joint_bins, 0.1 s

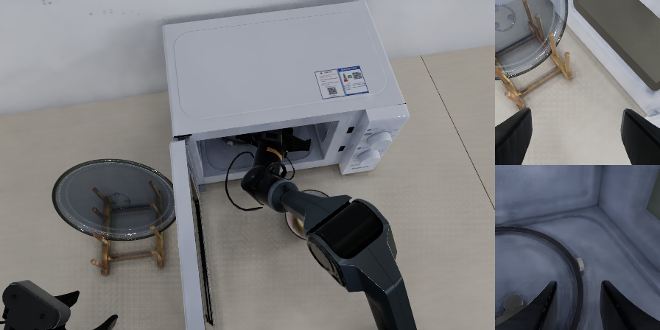R joints 26 130 -77 73 -45 -43, 544 -204 81, 85 -33 -41, -37 -93 -1, 30. L joints -26 42 -38 -12 52 17, 172 178 236, 48 -40 -78, -64 -77 0, 66. Camera 77 -49 886, 41 -7 -91, -18 -98 0

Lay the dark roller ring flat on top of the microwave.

127 130 126 128 129 127 76 128 128 128 128 128 128 169
